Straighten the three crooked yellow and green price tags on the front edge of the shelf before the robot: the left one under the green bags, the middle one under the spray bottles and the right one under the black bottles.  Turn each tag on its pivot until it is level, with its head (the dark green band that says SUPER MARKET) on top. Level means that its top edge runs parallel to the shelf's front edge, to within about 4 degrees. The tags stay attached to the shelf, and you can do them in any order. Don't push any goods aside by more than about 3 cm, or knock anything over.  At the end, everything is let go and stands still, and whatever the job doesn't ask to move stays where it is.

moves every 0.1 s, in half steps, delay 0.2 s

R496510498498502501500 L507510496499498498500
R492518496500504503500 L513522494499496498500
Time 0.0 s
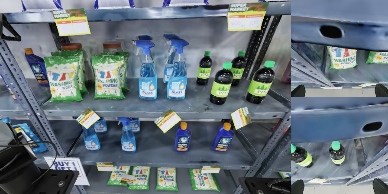C530 R628514352504556583600500495092 L390513364503555583600500496092

R482536491498510504500 L527540488499488496500
R473540489500514503500 L541548484502484496500
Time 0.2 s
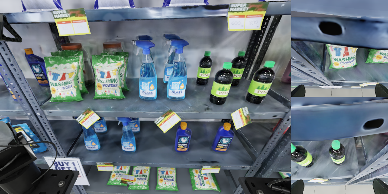C530 R628515352504557582600501494092 L390515364503556583600499497092

R471534487500514503500 L543544483501484494500
R473540489499518506500 L539548484498482491500
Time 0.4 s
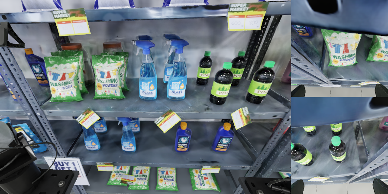C530 R626520351505558581600503492092 L392519363502556583600498499092

R474550490498520507500 L535556487498480491500
R470556488496522508500 L539562484498478488500
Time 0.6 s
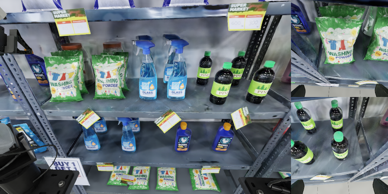C530 R624523350507558581599503489092 L397524361500556583600497502092

R473556486496524508500 L539562484498476488500
R474558487498526507500 L537560485498474488500
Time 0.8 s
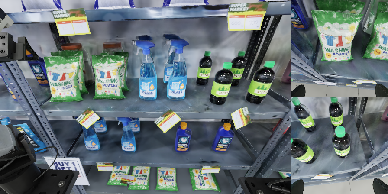C530 R621529349509559580599505485092 L400529360498557582600496505092

R477558488499526508500 L535562487497474490500
R478558489498526510500 L532562489497472490500
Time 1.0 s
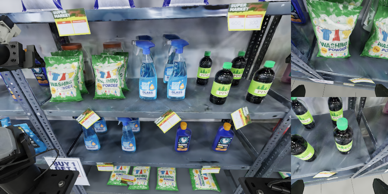C530 R617534349511561579598507481092 L405535359497558582599493509092

R480558491498528510500 L530564489500470490500
R479558494498528507500 L527562488500468490500
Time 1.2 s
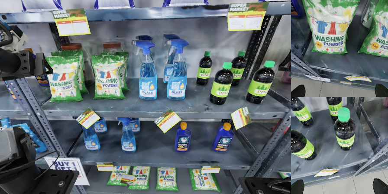C530 R614540348513562577597509477092 L410541358495559581599491512092

R481558492498528507500 L525562490500466490500
R484558493498530507500 L524560491500466490500
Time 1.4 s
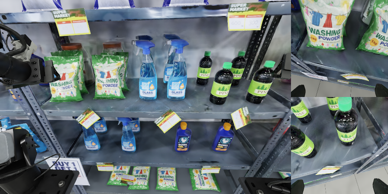C530 R611546347515563576596511472092 L414547357494560580598489515092

R486556493498530507500 L521562491500464490500
R486556496499532508500 L519562492501464492500
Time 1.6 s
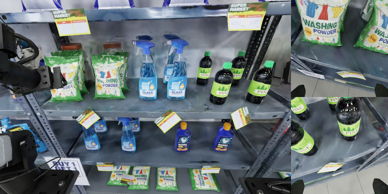C530 R608552347516565574594512469092 L419552356492560580597488519092

R487558497501532507500 L519558495502462493500
R487556497501532507500 L517558496502462493500
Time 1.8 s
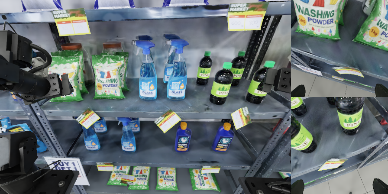C530 R605557347518567572592514464092 L423559355491562578596486523092

R489556496499534506500 L516560497501462492500
R489556499499534506500 L516562497502462490500
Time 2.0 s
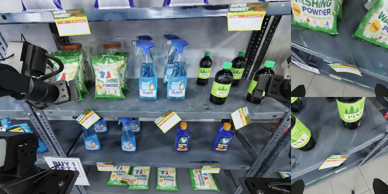C530 R602563347520568571590515460092 L427564355488562577595484527092

R492552499502534506500 L517556499504464492500
R500538497501528504500 L506536498505468493500
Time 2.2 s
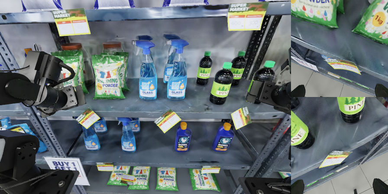C530 R600568347523568569588516455092 L430570355486564576593483532092

R504526499503526503500 L503526500506472495500
R503520503504522502500 L503522503507476496500
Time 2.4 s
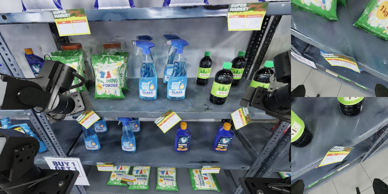C530 R598574347525570567585517450092 L433576355483566573591482537092

R498522504504518502500 L508520504507480496500
R498520501501516502500 L504522499505482496500
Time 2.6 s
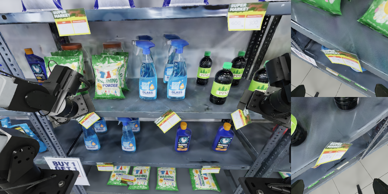C530 R597576346527571565582517446092 L434579355480566573589481542092

R500514503503514500500 L504516502506484498500
R501508504504514499500 L504508505507486496500
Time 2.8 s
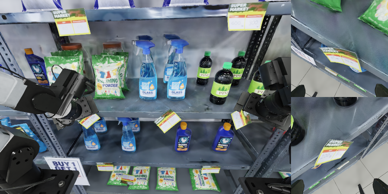C530 R596579346528572564581518444092 L435582355478566571587481545092

R503508503504512499500 L503508503506488498500
R503508503503510500500 L504506505506488498500
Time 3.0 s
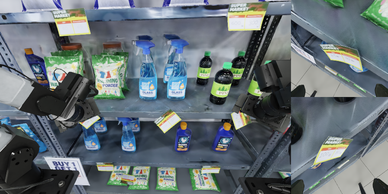C530 R595581347529572563579518442092 L436584354477567571586481547092

R501506504503510500500 L504506505506490498500
R500504503504508499500 L504504505507490499500
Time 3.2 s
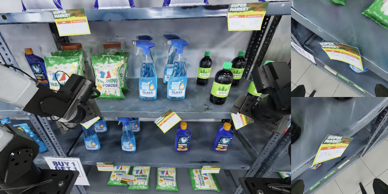C530 R595582347530572562578518440092 L437585354476567570585480548092

R503500503504508499500 L502496506507492499500
R505496503505506496500 L499494506506492501500
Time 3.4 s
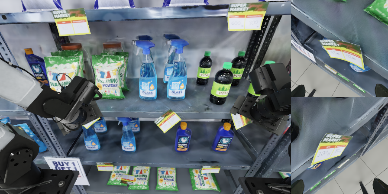C530 R595583347530573561577519439092 L437587354475567570584480550092

R504494505505504496500 L498490507507494499500
R504492505505504496500 L499488508506496501500
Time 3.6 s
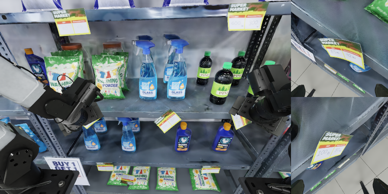C530 R595584346531573561576519438092 L438587354475567569584480550092

R505494503 L499488508506496501500
R505494503 L499488508506496501500
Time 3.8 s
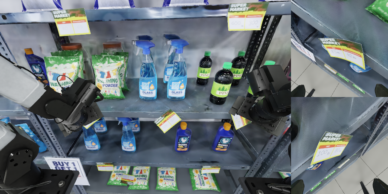C530 R594584347531573561576519438092 L438587354474567569584480551092

R505494503 L501488507506496501500
R501496502 L502490509506498501500
